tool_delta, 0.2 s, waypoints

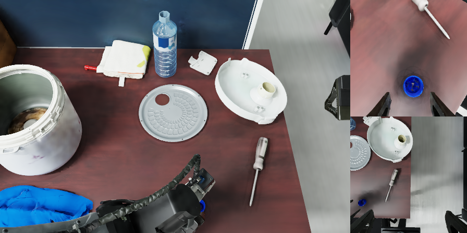R 307 404 276, -1 90 44, 100 1 0, 93. L 41 656 179, 50 75 43, 67 -1 -75, 55. Camera 700, 1 85 53, 100 -1 0

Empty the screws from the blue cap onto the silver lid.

L507509516501496499499
